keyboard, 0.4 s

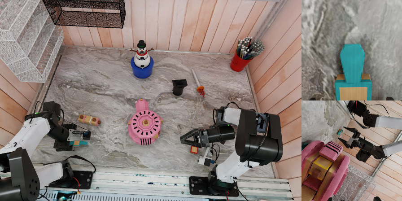R 146 723 237, -98 18 -11, -11 -87 -48, 39. L -333 831 260, 17 99 1, 2 1 -100, 67. Camera 853, 2 86 50, 100 -2 0

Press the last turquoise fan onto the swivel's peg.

R> x1 L> r1 x1
